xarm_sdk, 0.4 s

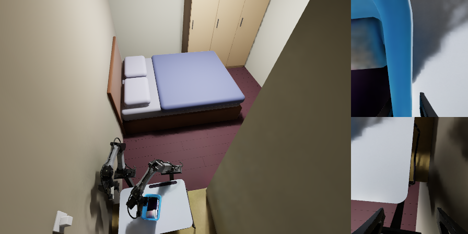R 223 -259 170, 32 6 -94, 18 -98 -1, 71. L 319 -19 77, 15 15 -98, -16 -97 -18, 31. Camera 714 210 1604, -67 6 -74, 9 100 0
right.set_servo_cartesian([222.9, -259.3, 170.5, -179.7, -19.2, 10.0])
right.set_gripper_position(645)
left.set_servo_cartesian([318.6, -18.8, 76.6, -169.8, -6.8, -10.3])
left.set_gripper_position(280)

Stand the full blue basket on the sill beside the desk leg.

right.set_servo_cartesian([222.8, -259.3, 170.6, -179.7, -19.3, 10.1])
right.set_gripper_position(654)
left.set_servo_cartesian([327.2, -19.9, 82.1, -171.5, -9.5, -10.2])
left.set_gripper_position(0)
